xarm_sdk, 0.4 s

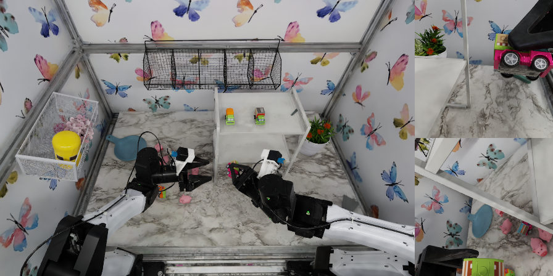R 232 -25 288, 83 47 -28, 6 -59 -80, 24. L 251 64 249, 12 -99 -5, -99 -12 1, 53. Camera -126 68 872, 63 -1 -77, -1 -100 1
right.set_servo_cartesian([232.4, -24.8, 288.1, -109.4, -31.5, -50.0])
right.set_gripper_position(234)
left.set_servo_cartesian([251.0, 63.8, 248.9, 168.3, -87.2, -71.6])
left.set_gripper_position(509)

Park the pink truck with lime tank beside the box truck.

right.set_servo_cartesian([261.6, -44.7, 310.2, -121.1, -44.0, -44.8])
right.set_gripper_position(187)
left.set_servo_cartesian([291.3, 94.2, 212.9, 173.2, -83.5, -64.4])
left.set_gripper_position(429)
